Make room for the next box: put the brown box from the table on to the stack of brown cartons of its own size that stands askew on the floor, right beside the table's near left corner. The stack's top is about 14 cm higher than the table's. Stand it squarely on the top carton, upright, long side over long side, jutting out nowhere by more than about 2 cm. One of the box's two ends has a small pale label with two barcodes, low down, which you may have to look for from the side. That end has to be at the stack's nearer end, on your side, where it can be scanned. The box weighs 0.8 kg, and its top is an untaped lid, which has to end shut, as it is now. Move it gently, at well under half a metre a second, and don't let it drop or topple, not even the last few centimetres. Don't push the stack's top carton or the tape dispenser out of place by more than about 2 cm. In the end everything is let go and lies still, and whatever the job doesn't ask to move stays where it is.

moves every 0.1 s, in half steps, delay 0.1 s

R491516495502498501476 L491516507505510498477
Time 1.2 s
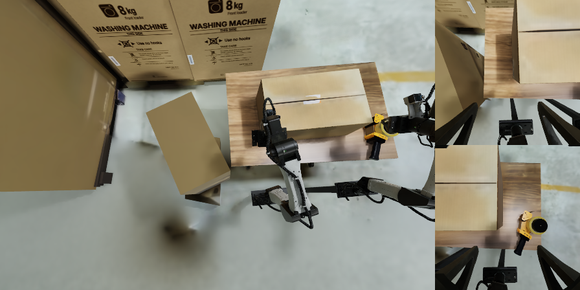C577 R678723324498587550600498509094 L541726312497588547600500506094

R483532489505498504476 L484532515510518495477
R472546483509496505460 L476552525519530495460
R461538483519496507468 L474550535531540492467
R456536487526496510460 L481542544539548493460
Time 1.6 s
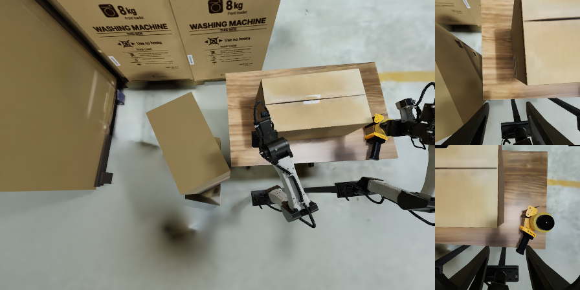C577 R675733321496589546599500511042 L536737313504589546600496499042

R451542494528496511468 L487536551543554493466
R464522504524498509481 L498514544539544498479
R463522512524498511492 L504516545537544497487
R461528517525500512500 L508524546536544495494
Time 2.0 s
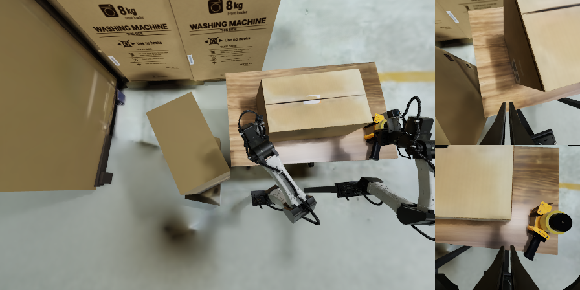C577 R670742318492585552599502513006 L533744317516582555598495480000

R462530511522498510500 L507526539530536494500
R461524513522498510496 L513534539531538492500
R468514522524500509500 L519530539533538493500
R471512521522500509500 L521526534531534492500
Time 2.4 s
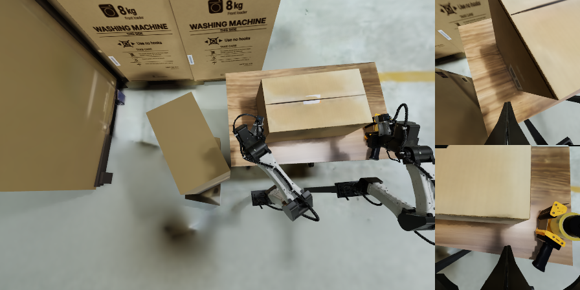C577 R663752317487583555598505517000 L534752322528575560593495464000

R475510520521502508500 L523522530526530493500
R479502522521502506500 L522512528526526493500
R483500521519502505500 L522508526524522494500
R487496518518504505500 L524508522520520493500
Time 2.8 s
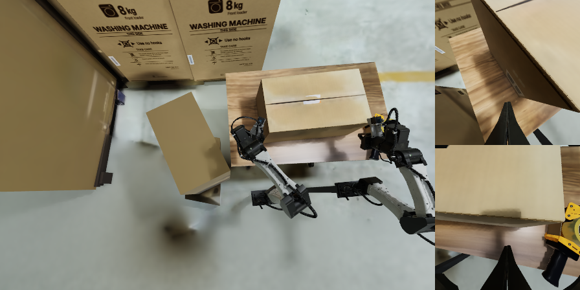C577 R659757318483580557598507519000 L536756325535570562588497453000

R494488517516504504500 L520502514515516493500
R494488515514504503500 L519500512514514492500
R494490515515504501500 L522502510512514492500
R491494514515502501500 L526506510510514491500
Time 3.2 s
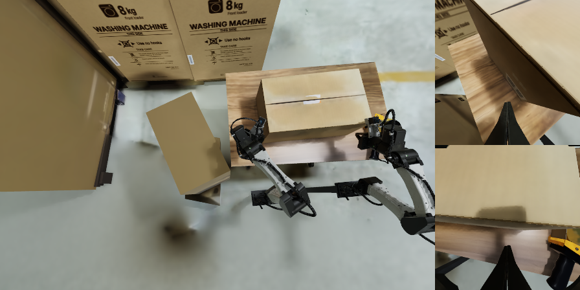C577 R658758319482579559598508519000 L537757327538567564586500449000

R491498512514502503500 L526508510510514491500
R493492512514502503500 L529506509510514491500
R498486512514504503500 L525500507508512490500
R498482512512502502500 L521498506507510492500
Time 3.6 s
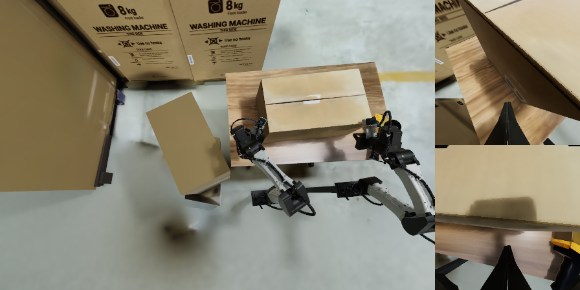C577 R657761319481578560598509519000 L538759327540565565585500447000

R498482510512502502500 L519496505505508491500
R499482508510502502500 L520496503505508491500
R499484508510502502500 L520498503504508491500
R500486506508502501500 L519498501504508491500
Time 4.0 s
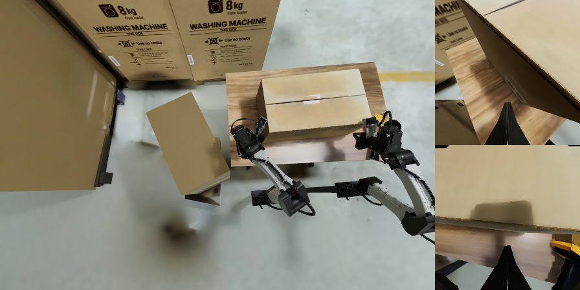C577 R656759320481576562598509519000 L539759328542564565584500446000

R500490504506502500500 L516498502503506493500
R501496503 L511500500502504494500
L506500500
hold
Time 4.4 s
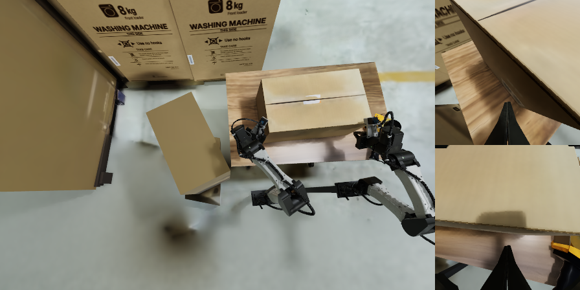C577 R657758321481575564598508519000 L541759328545562565583498444000

hold
hold
hold
R498500521 L521500502
R497500542 L543500506
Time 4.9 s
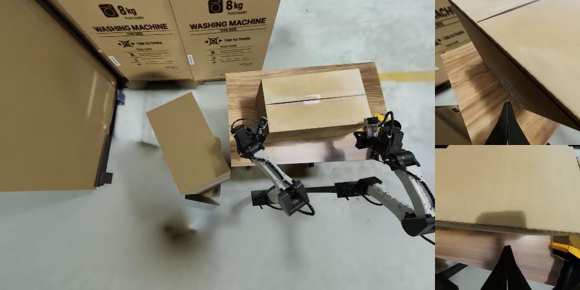C577 R656758321481574564598508519000 L543760328547561564582498442000

R505500553 L547498501499502502500
R516494560504498500500 L533486498
R530480573514494503500 L529482492506496502500
R537466587522490504500 L541482488504500500500
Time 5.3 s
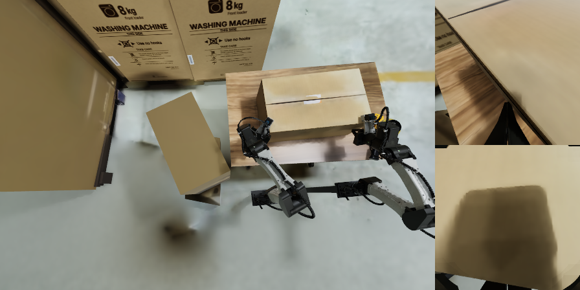C577 R659763327484577562599508515000 L548761328547562563581498441000

R521464574522486504500 L537482488
R515462585525482503500 L538482491503502497500
R513458590526480504500 L541484492505502498500
R521458607528480506500 L551486490505502498500
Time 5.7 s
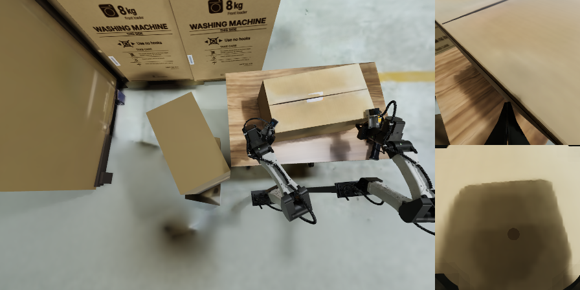C577 R665764335484575564598508516000 L554760327549561562579499439000

R522458616530480505500 L556484489505504498500
R518458614532478506500 L554482493505502498500
R516456615532478506500 L549482495505500498500
R514456615532478506500 L549484500505500498500
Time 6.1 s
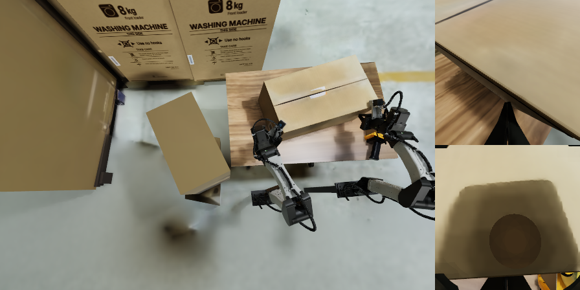C577 R671764349480571568598508520000 L564760325554559560575498434000

R513456616532478506500 L549484501505500498500
R511458616533478504500 L547484505507500498500
R509460617530478505500 L548482508508498497500
R507462616530478505500 L547480512510498497500
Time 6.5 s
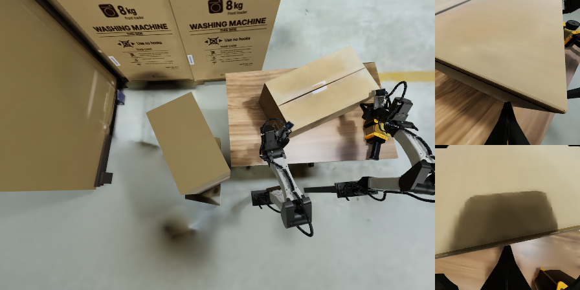C577 R674764364476565573597508524000 L574761324558558557572496430000

R508464614530478505500 L546478515510496497500
R505466611530480505500 L543478521511496500500
R505468611528480504500 L545476523511496500500
R503472610528480504500 L544478525513494501500
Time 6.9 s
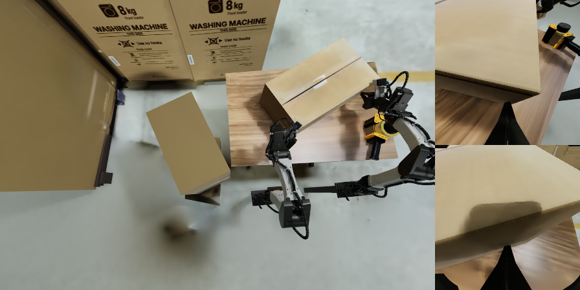C577 R676763379472558577595508529000 L584761324562556555568496427000

R500474611526480504500 L542480529511494498500
R497478608526480506500 L540484535510492497500
R496480606526482506500 L538486540510492497500
R490482605524482505500 L539486543509492499500
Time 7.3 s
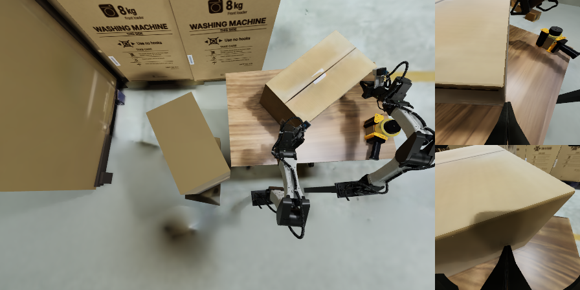C577 R677762395468551580594506533000 L593761325566554552564496423000

R488484605524482505500 L540482547511492498500
R488484605523482507500 L538476551513490499500
R480488602523482507500 L540468558516490498500
R472492601521480508500 L541460565516490498500
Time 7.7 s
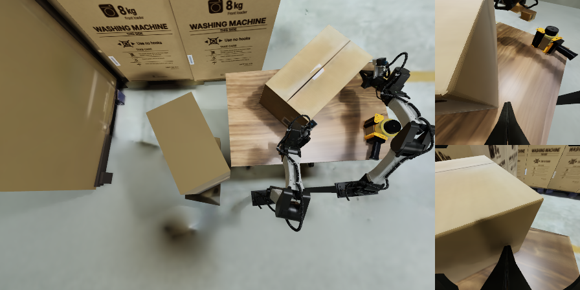C577 R679761412466542584593503536000 L603765327569554548560494420000

R469494576516482508500 L530454563519490496500
R463498563514482508500 L523450562519488496500
R460502555510482508500 L520452559519488496500
R481502523510482508500 L488454543516488498500
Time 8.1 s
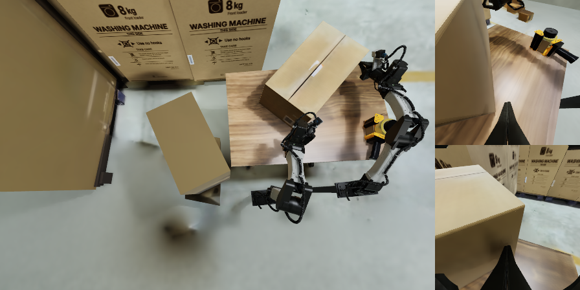C577 R678759422464537586592502538000 L608764331570553548559494419000

R502508484506484507500 L452456525516488498500
R501512464503480508500 L420456529515490499500
R493504461503476508500 L404456534513496499500
R496466471512474507500 L404464534508502501500
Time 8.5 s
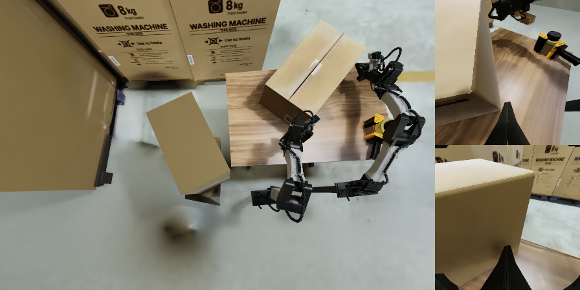C577 R676767419458538582590507543000 L600763334569551552562496422000

R502448479518478505500 L434464526508506501500
R500448477518476505500 L439466530509508499500
R500452472518476505500 L434476528507510498500
R497456469518474505500 L416478534506506496500
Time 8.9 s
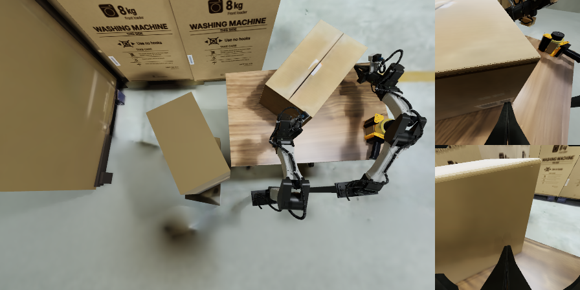C577 R675766417450534580586509550000 L587761339571549551560497420000

R498458471516476504500 L434476528505504498500
R497456473518476503500 L437474525508506497500
R498456471518474503500 L435474529508506495500
R498458467518474505500 L417474539509504493500
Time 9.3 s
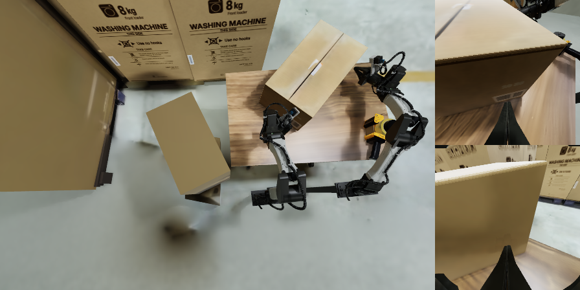C577 R674766414445530577583510555000 L578760343573546551558497419000

R500460472518478505500 L430478531507502494500
R499460470518476505500 L437476530507504494500
R497460469518476505500 L436474533507504492500
R496460466518474505500 L422474543508504490500
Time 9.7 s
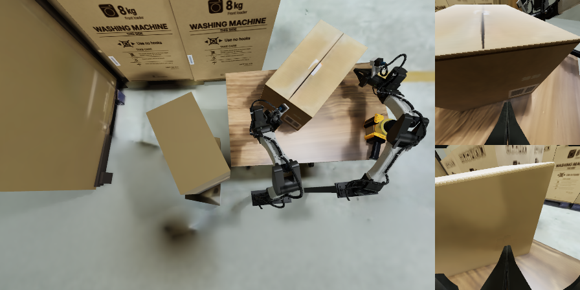C577 R673765411437526574578511562000 L566759351575541552558498418000

R499462470516476504500 L434480533505502491500
R497462469516476504500 L440482533505502491500
R498464467518476503500 L443480536505504491500
R496468464518474505500 L429478550505504491500
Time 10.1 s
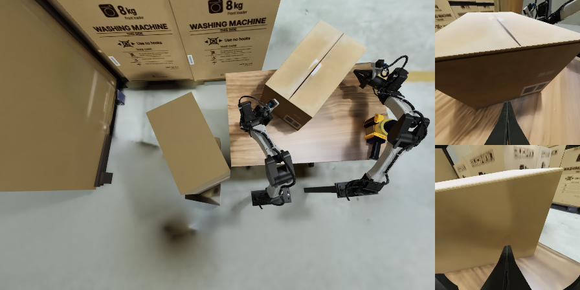C577 R672764409432522570573511567000 L558758357577537552556499417000

R499468468516478504500 L439482537503502493500
R498466467516476504500 L447484538502504490500
R495470462516472504500 L456484543500506489500
R495472464515472506500 L461484547500506489500
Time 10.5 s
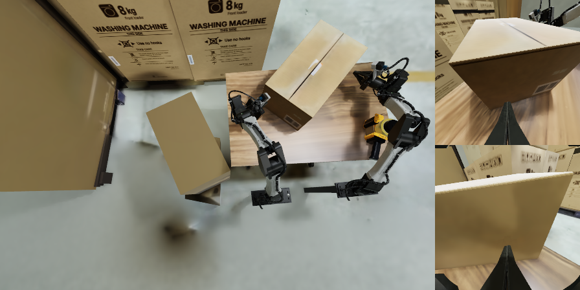C577 R671763406426517565567510574000 L549757368579532552554503416000

R495476464515472506500 L471488553499508487500
R495480464515474506500 L486490553495510485500
R498488467511478504500 L493490540496508488500
R499492470507480505500 L513492528492508488500
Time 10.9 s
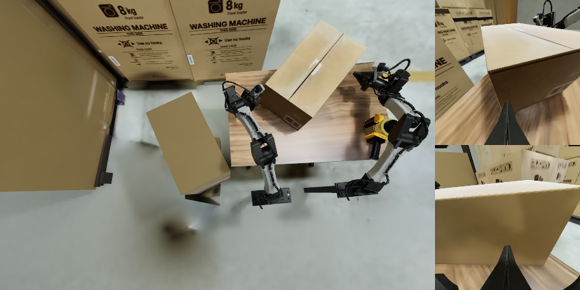C577 R669761404421512560561506579000 L545756378582528550551504414000

R501492475507482505500 L527490519492508488500
R501494475504484506500 L533486525495510490500
R504498478502484505500 L535490522494508489500
R506502479500486504500 L523494513491506490500
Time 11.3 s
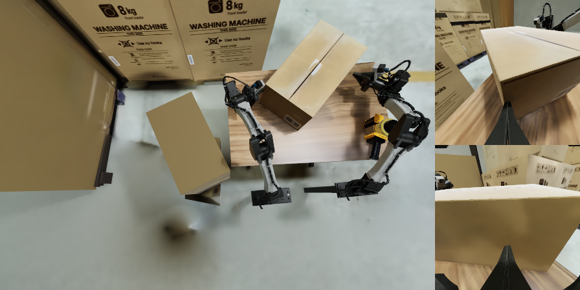C577 R667759402418509556557504582000 L548756381585526547547504412000

R505504481500488504500 L524494509491506490500
R506504483500488504500 L530494511492506493500
R506506483500490506500 L532494510492506493500
R506508483498488506500 L537494510492506493500
